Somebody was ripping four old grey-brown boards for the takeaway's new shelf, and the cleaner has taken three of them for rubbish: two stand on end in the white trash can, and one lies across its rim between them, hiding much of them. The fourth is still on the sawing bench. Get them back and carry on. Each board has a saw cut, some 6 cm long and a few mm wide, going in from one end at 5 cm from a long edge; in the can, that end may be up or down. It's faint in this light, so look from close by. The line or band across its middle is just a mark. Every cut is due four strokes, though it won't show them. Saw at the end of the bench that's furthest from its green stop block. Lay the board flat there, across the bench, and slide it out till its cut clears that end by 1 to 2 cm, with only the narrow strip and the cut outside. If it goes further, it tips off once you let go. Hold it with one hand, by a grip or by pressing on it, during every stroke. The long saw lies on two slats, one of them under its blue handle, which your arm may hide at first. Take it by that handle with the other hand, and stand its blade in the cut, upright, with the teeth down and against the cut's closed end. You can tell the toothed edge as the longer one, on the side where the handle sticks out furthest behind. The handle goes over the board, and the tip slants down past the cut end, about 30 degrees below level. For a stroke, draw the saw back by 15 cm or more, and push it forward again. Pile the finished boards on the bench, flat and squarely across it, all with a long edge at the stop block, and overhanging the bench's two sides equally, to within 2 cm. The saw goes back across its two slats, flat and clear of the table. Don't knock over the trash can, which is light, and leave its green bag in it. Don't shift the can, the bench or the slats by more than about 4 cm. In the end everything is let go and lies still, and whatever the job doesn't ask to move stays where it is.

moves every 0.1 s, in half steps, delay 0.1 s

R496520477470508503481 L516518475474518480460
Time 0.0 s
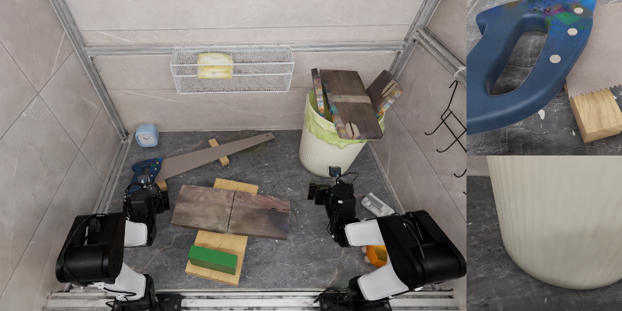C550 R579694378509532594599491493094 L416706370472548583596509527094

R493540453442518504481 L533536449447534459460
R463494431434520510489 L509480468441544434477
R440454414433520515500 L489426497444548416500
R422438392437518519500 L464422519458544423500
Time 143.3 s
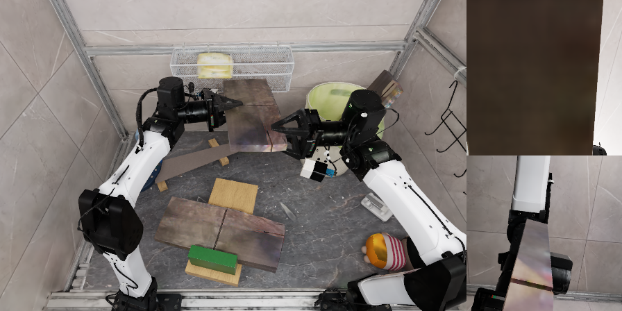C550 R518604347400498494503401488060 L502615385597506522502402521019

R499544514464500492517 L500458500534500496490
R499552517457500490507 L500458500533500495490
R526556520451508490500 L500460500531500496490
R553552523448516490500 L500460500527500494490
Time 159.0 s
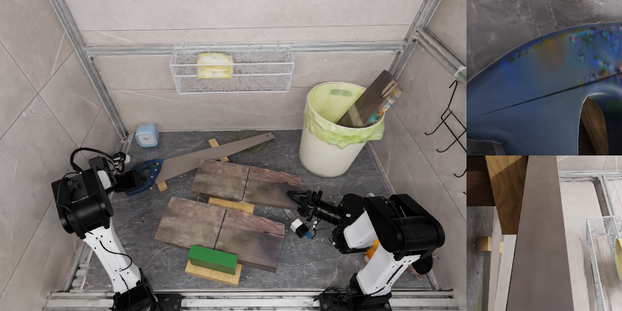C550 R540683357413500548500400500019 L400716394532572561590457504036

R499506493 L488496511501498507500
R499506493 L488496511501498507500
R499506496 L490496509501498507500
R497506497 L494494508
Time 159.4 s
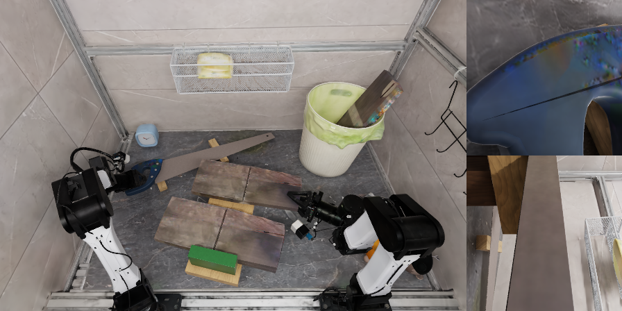C550 R541683356413499549500400499019 L399716394530573562591458505036

R497506497 L497496505
R497506497 L498496504
R497506497 L497496503
R497506497
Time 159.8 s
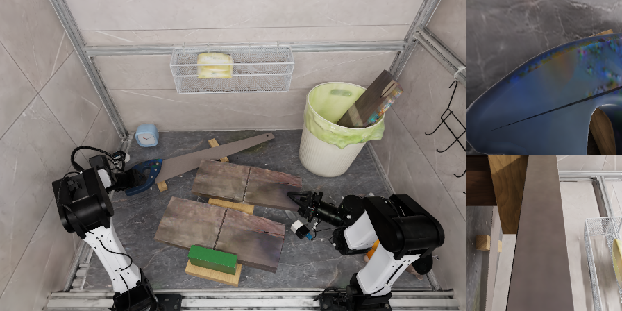C550 R541683356413499549500400498019 L399716395529573562591460505036

R497506497
R499506499
R499506499
R499506499
R499506499
R500506500
R500506500
R500506500
R499506499
R499506499
R500506500
R500506500
R500506500
R499506499 L501500499500500500464
R499506499 L501500499500500500464
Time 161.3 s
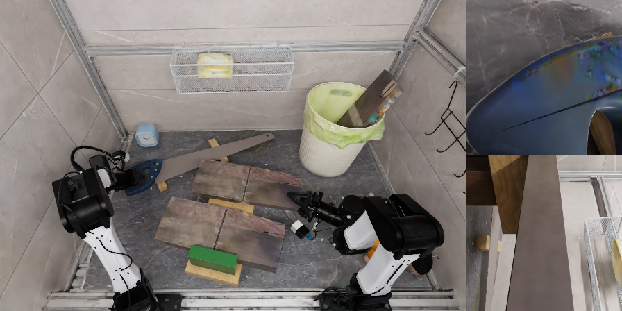C550 R541683356413499549500400498019 L399716395529573562591460505026

R500506500 L500500500500500500475
R500506500 L500500500500498500474
R500506500 L500500500500498500474
R499506499
R499506499
R500506500
R500504500
R500504500
R499504499
R500504500
R500504500
R500504500
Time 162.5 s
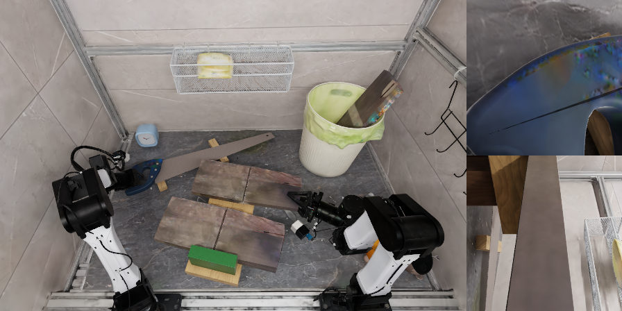C550 R541683356413499549500400498019 L399716395529573562592460505027

R500504500
R501504499
hold
L506488495500502492490
L512476492502502482490
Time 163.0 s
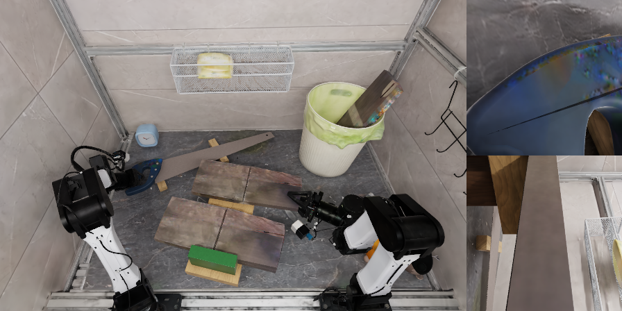C550 R541683356413499548500400499019 L399716395528573562592460505027

L513458488501506477490
L519440483502510472490
L514410482500516473490
L511380485501522475490
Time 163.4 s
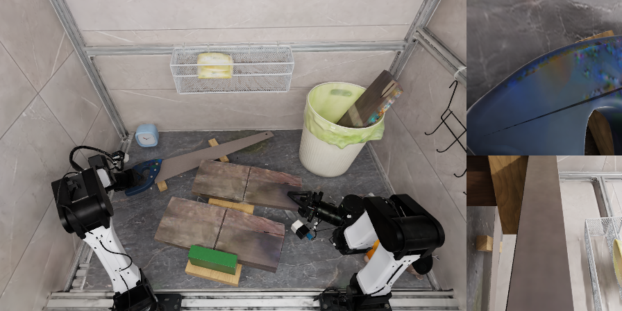C550 R541683356413500548500400499019 L398715394530574560590458507027

L505344509515528484490
L501320531530530492490
L516292548553534509490
L531274553570538521490
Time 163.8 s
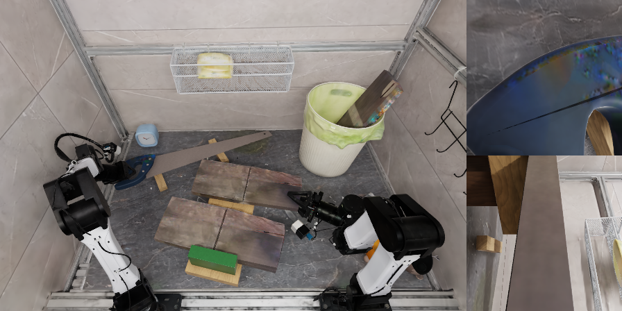C550 R541683356413500548500400499019 L393703395531577557592460504027

L546254542579542529490
L552238540587544532490
L554230530590546532490
L553228517590548529490
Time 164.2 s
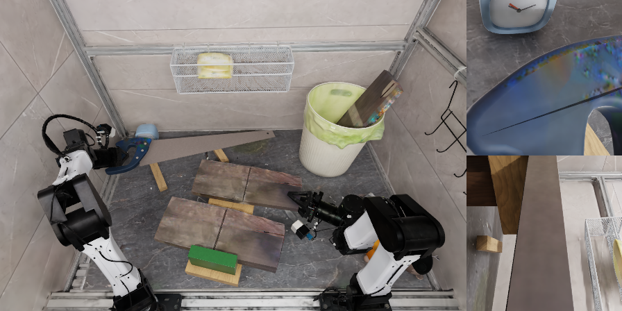C550 R541683356413500548500400499019 L393680399524567570597479487027

L552230502589550528490
L551228492589552528490
L558226481591556526490
L557222471591558526490
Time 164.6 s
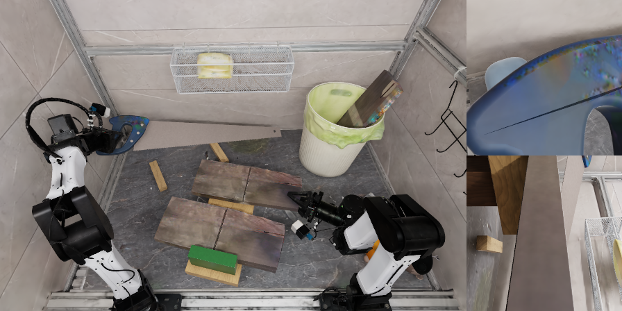C550 R541683356413500548500400499019 L396653400526547584595502470027

L570226464591564526490
L585230457590572529490
L606248451588580529490
L621268446582586531490
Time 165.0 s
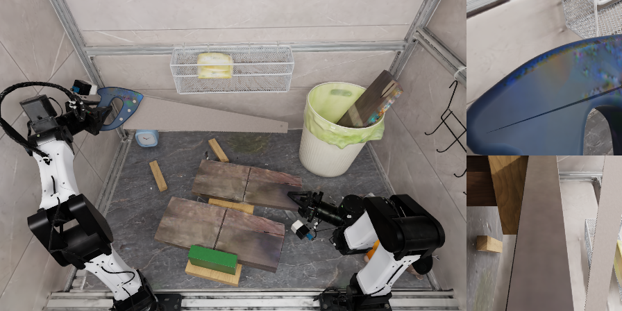C550 R541683356413500548500400499019 L399622400539520590586528456027

L628314448571588531490
L626360455558584532490
L618414470544570528490
L603444480534554523490
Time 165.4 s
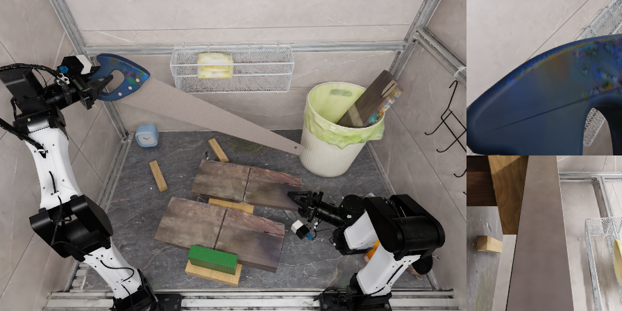C550 R541683356413500548500400499019 L417592396572497569555563445027

L581472489520534514490
L562486498512518505490
L536492498506508500490
L516494499
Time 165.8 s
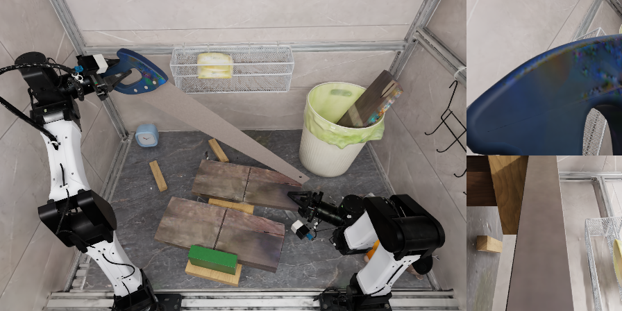C550 R541683356413500548500400499019 L428590396582496557542571444027

L503486495
L500482492
L500484492495496497490
L500486492495496497490
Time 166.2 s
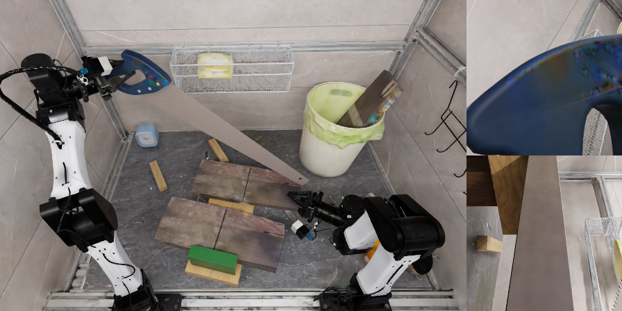C550 R541683356413500548500400499019 L430591397583495555541573445027

L500486492495498497490
L500482492
L502482493
L502488496
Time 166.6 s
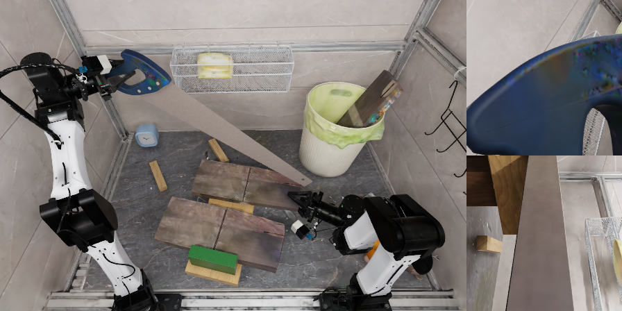C550 R541683356413500548500400499019 L430590396583496556542571443027

L500496497
hold
hold
hold
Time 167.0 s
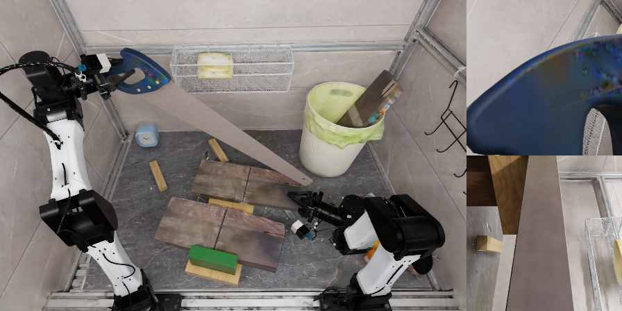C550 R541683356413500548500400499019 L430589396583496556542570443027

hold
hold
hold
hold
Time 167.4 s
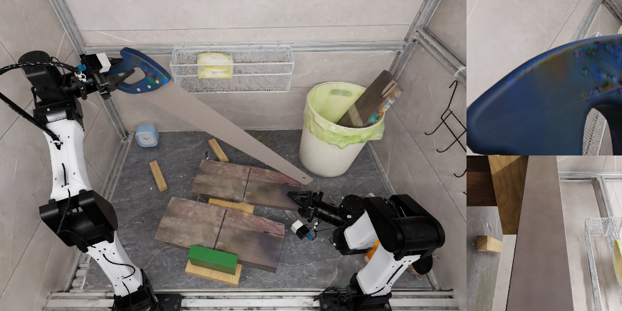C550 R541683356413500548500400499019 L430589396583495556543571443027

hold
L500504503
L498504504
L498504504
L498504504
L508510506504496502490
L518518508505492503490
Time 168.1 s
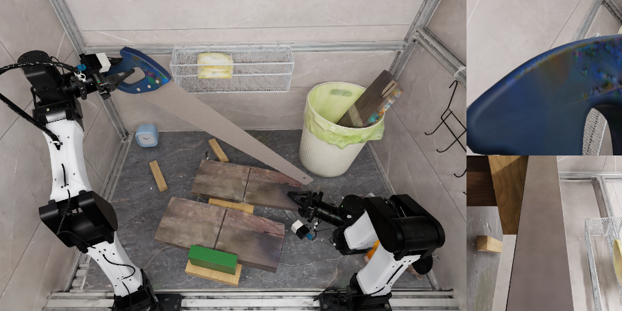C550 R541683356413500548500400499019 L430589395583495556543571443027

L527520506511494506490
L540512499518498511490
L543508491519502512490
L543508488519504512490
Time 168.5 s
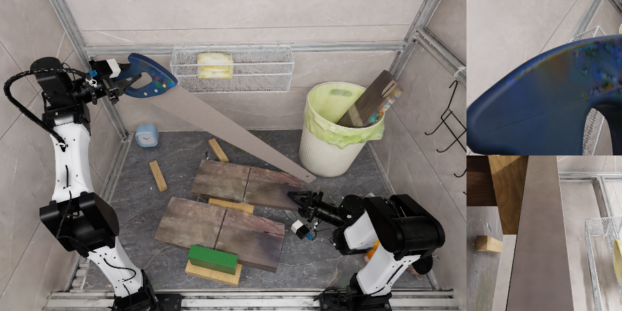C550 R541683356413500548500400499019 L434594397581496558544570444027

L545510478518502511490
L547512471516502509490
L549514464515502508490
L550510460517502507490
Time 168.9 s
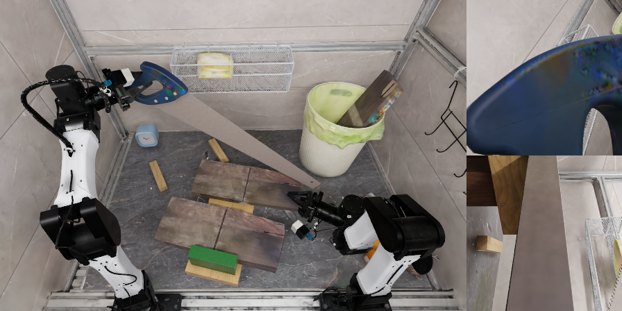C550 R541683356413500548500400499019 L440599395581497559543571444027

L550510460518504508490
L550510463518504508490
L549508464518504508490
L549512464517504507490
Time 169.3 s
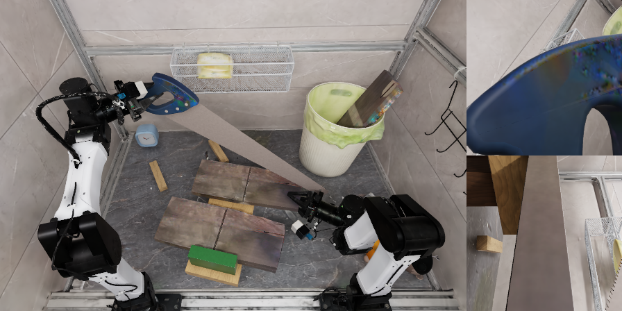C550 R541683356413500549500400499019 L447604390580497559543571445027

L549512464515504505490
L552512465515506505490
L554508479515506505490
L556506490517508507490
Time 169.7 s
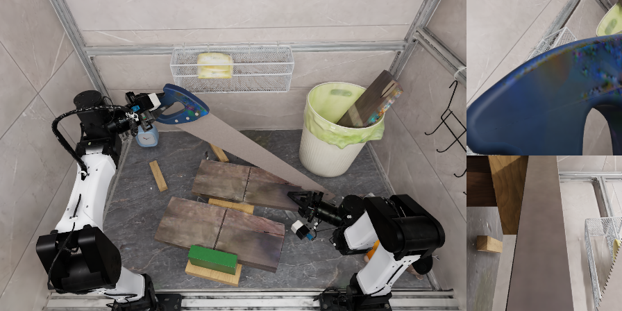C550 R541683356413500549500400499019 L453609386579497562545571446027

L557506500518508505490
L555508504517508504490
L553506506517508504490
L553504509518508505490
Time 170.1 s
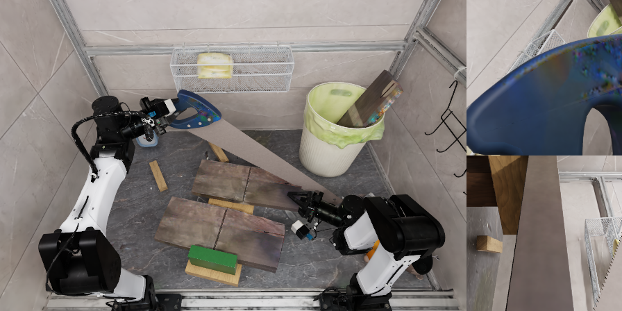C550 R541683356413500549500400499019 L462613386580498560544571444027

L549504504520508504490
L545512500518508502490
L536516492515506502490
L529512482515508502490
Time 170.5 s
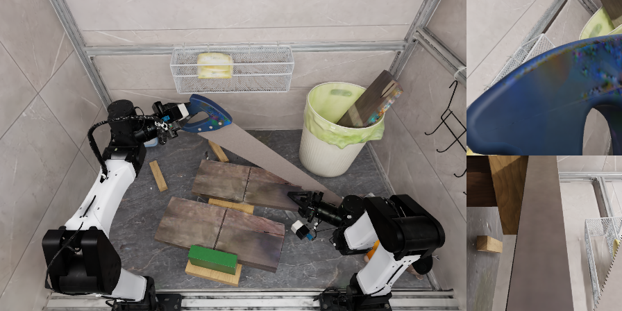C550 R541683356413500548500400499019 L469618387580499560543570443027

L521490479520508504490
L517470477524510503490
L516456475527512503490
L514460480524512503490
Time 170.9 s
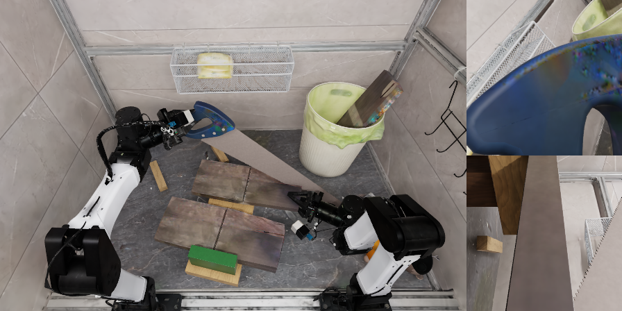C550 R541683356413500548500400499019 L470623387579501561544569442027

L515462481524512503490
L515462481524512503490
L514462482524512503490
L511466485520510501490
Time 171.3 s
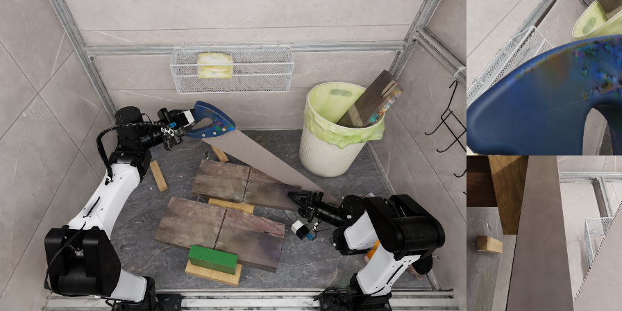C550 R541683356413500548500400499019 L471622386580500560542571443027

L506472489514506501490
L503480492508504500490
L502486496
L500492500
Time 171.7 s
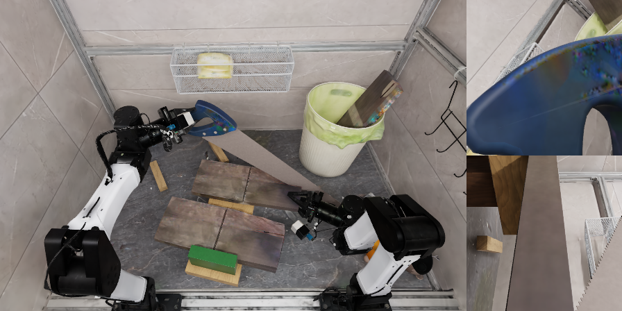C550 R541683356413500548500400499019 L472619384583496556540575447027

L499494501
L499496501
hold
L498504504
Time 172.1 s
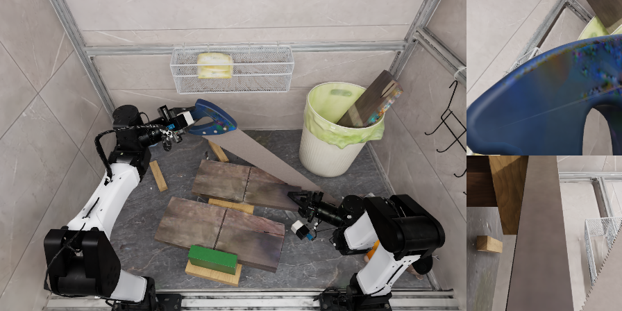C550 R541683356413500548500400499019 L472617384583495556539576448027

L498504504
L498504504
L498504504
L498506504
L500506503
L499506501
L499506501
L499504501
hold
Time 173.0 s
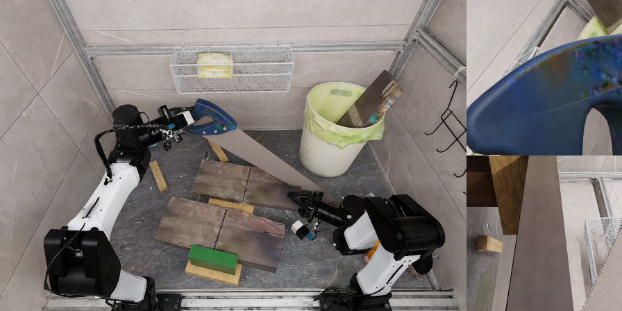C550 R541683356413500548500400499019 L472618384583496556539576448027

L500508503501498499490
L500514503504500499490
L500528503
L501544504
L501550507500500500490
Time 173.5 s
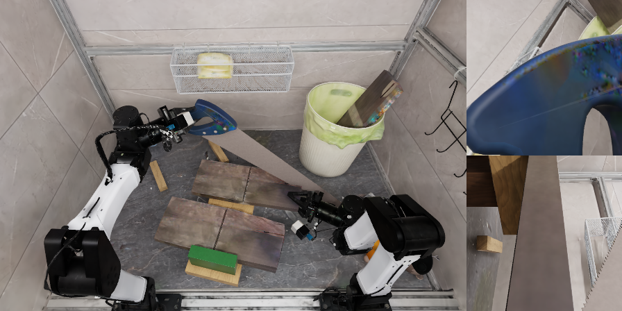C550 R541683356413500548500400499019 L472619384583495556540576448027

L501548507
L503538506499502501490
L504538502
L484526503494506503490
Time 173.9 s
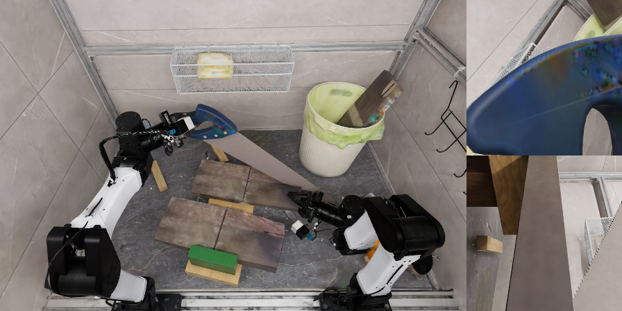C550 R541683356413500548500400499019 L472622384583494556541575447027

L464516505493510504490
L426488510490512504490
L391464517490514504490
L375450523490512504490
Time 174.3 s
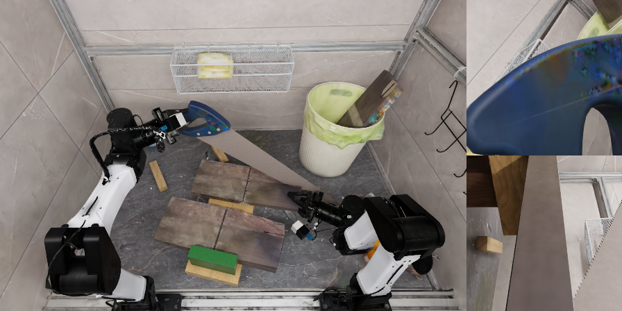C550 R541683356412500548500400499019 L462616386582495556541575448027

L374452524489512502490
L375458531487510501490
L369460537486506499490
L386476538486502499490
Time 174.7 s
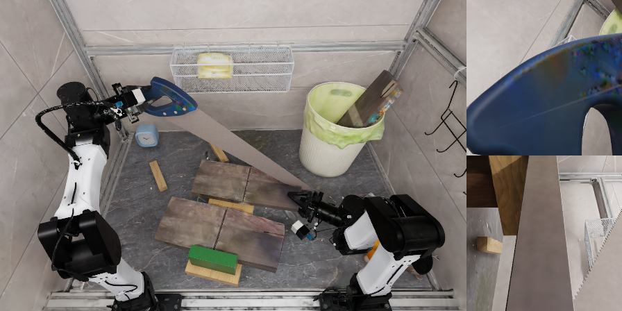C550 R541683356412500548500400499019 L443602389584495555538578450027

L404486537489500499490
L439510533492498500490
L460524533494496500490
L493550528496492498490
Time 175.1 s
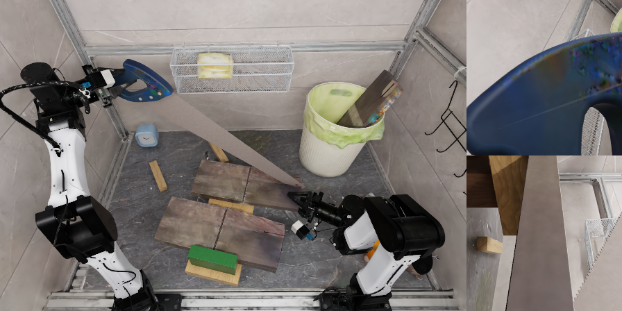C550 R541683356412500548500400499019 L431593391584495554536579450027

L516562526499490499490
L554586519500486497490
L592590507506486500490
L615586494510486502490
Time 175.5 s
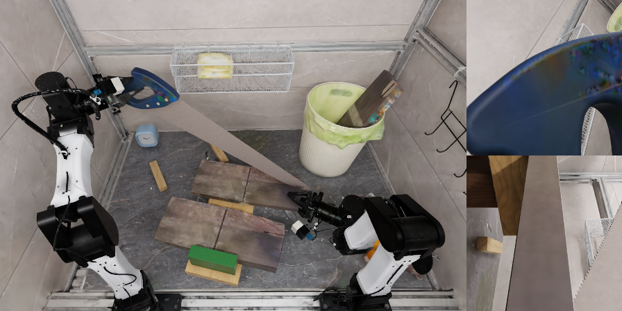C550 R541683356412500548500400499019 L436602392583496556540575447027

L617580487513486502490
L614584489508486500490
L611592495503486500490
L592584495500490500490
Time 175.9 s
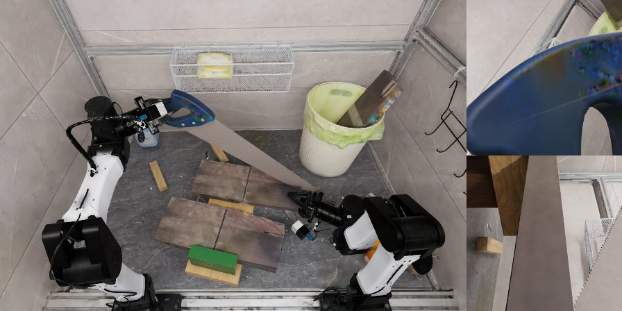C550 R541683356412500548500400499019 L459615387583494555539576448027

L575572494497492500490
L540548494499496501490
L519530491500500503490
L483506493500506503490
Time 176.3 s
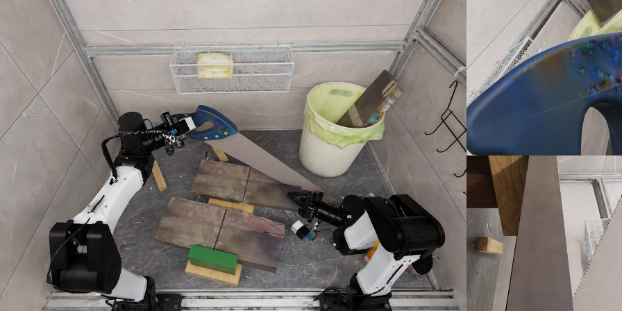C550 R541683356412500548500400499019 L472625386583496556541573446027

L461494495497508503490
L422470500497512503490
L392446505496514504490
L377436513494514503490
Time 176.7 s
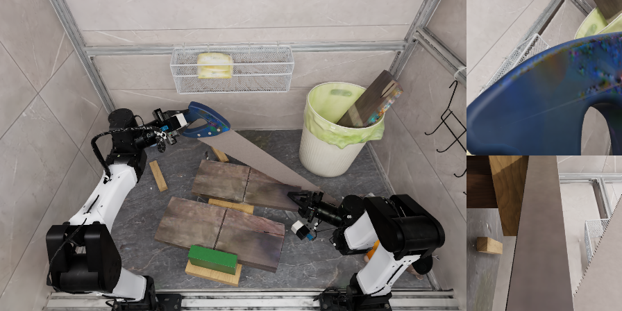C550 R541683356412500548500400499019 L464620386582496557541574447027

L377444521490512501490
L374458533486510499490
L369462539482506498490
L386474540483502496490
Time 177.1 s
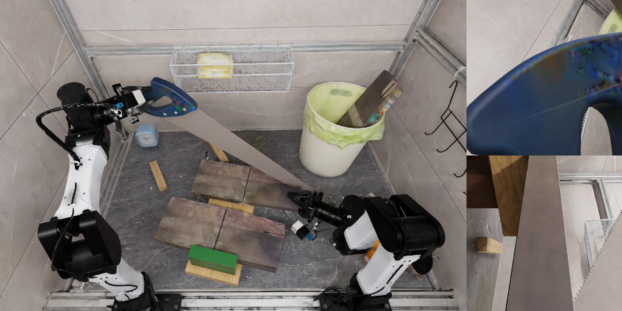C550 R541683356412500548500400498019 L443602389584494554537579451027

L404486537487498498490
L439510533490496498490
L460524533493494498490
L491548529496492498490
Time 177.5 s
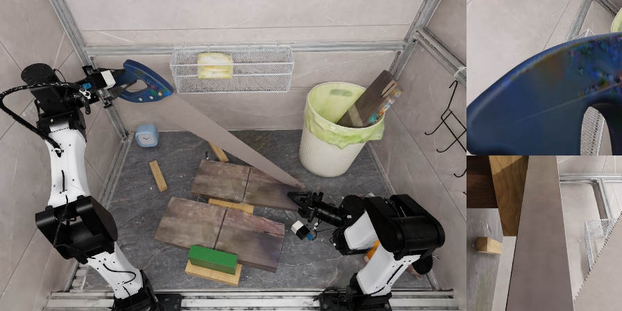C550 R541683356412500548500400498019 L431593391584495554536579451027

L514562528499490499490
L554586521499488499490
L590592508504486499490
L615588494508486500490
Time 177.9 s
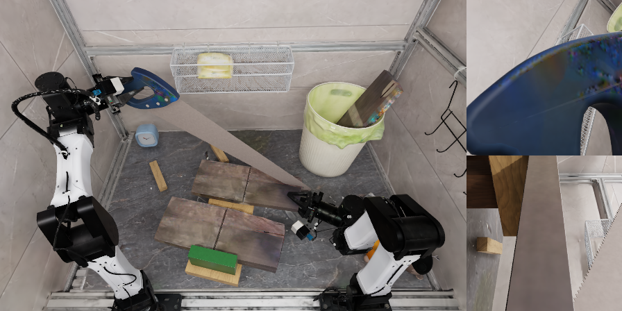C550 R541683356412500548500400499019 L439604392583495555539575447027

L617582490508484500490
L612580491506484500490
L611584492501486499490
L594578491497490500490
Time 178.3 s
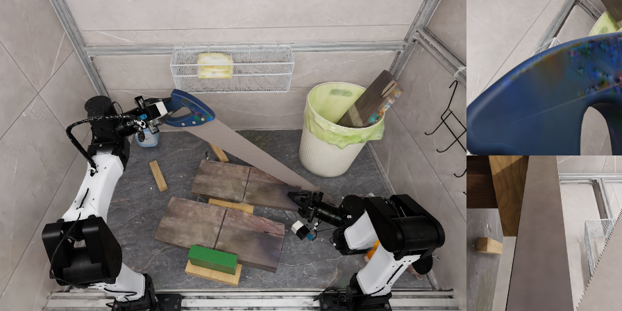C550 R541683356412500548500400499019 L462616387583494555540576448027

L579566489496496501490
L539540495
L514522498
L499512499
